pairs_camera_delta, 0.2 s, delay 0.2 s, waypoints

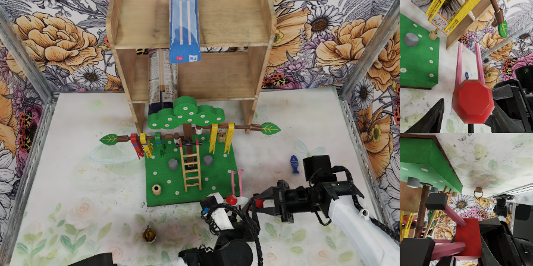R 148 191 798, -87 20 45, 2 92 -39, 25. L 111 188 781, 38 -64 67, 68 -30 -67, 58. Camera 926, 1 -53 -85

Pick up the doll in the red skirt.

R: position x=+1 y=+1 z=+1 rotation rx=-0.1 ry=+0.0 rz=+0.0 grip=-11 | L: position x=+3 y=-5 z=-1 rotation rx=+0.2 ry=+0.2 rz=-0.5 grip=-26
